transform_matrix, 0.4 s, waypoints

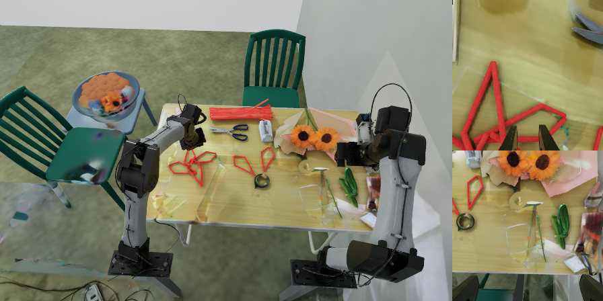R 273 -353 317, 46 1 -89, 1 -100 0, 92. L 478 166 70, 35 -11 -93, 31 -92 23, 21. Camera -185 1 985, 57 3 -82, 5 -100 -1
right matrix: 0.887 0.015 0.461 0.273 0.012 -1.000 0.009 -0.353 0.461 -0.003 -0.887 0.317; gripper: 0.092
left matrix: 0.885 0.307 0.350 0.478 0.366 -0.924 -0.115 0.166 0.288 0.230 -0.930 0.070; gripper: 0.021

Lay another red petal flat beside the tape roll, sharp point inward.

right matrix: 0.887 0.015 0.461 0.273 0.012 -1.000 0.009 -0.353 0.462 -0.002 -0.887 0.317
left matrix: 0.845 0.399 0.355 0.475 0.471 -0.871 -0.143 0.183 0.252 0.288 -0.924 0.074; gripper: 0.022
